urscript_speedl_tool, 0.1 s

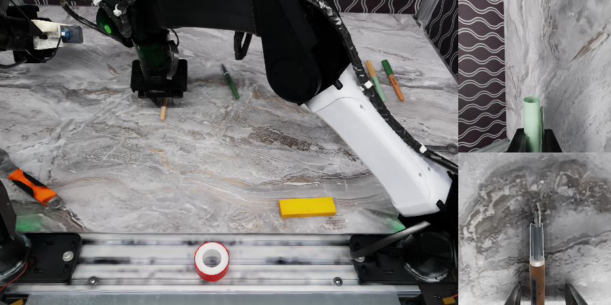R -119 474 530, -1 97 26, 100 0 6, 38. L -345 401 635, 31 54 78, 3 81 -58, 15. Camera 489, 2 77 64, 100 -3 0

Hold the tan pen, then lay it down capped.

speedl(in_tool([-0.004, 0.000, 0.020, 0.00, 0.00, 0.00]), a=5) # right
rq_move(234) # right
speedl(in_tool([0.000, 0.000, 0.000, 0.00, 0.00, 0.00]), a=5) # left
rq_move(255) # left
